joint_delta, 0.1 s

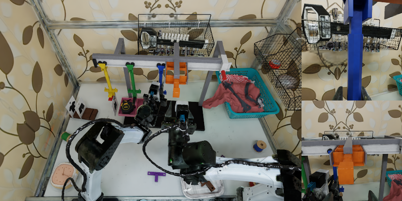R joints 75 86 57 71 77 -41, 244 -32 405, 99 -8 15, -8 -100 -3, 42. L joints -38 112 58 72 -21 7, 453 18 289, 91 -28 30, -30 -96 -1, 21. Camera -115 49 881, 62 2 -78, 0 -100 -2

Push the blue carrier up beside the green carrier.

R512523392669514436501 L500500500500499500499
